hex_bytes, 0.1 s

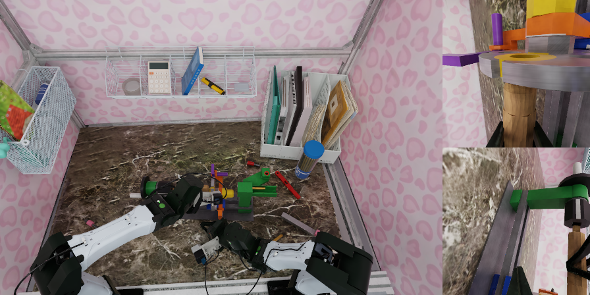R -61 883 293, -75 39 53, -21 -90 37, 0. L -92 823 400, 19 70 69, -2 70 -71, 26. Camera 979, 0 82 57, 100 0 0

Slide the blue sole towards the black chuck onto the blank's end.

800800800800800800FFF7EE803802800800800FFF
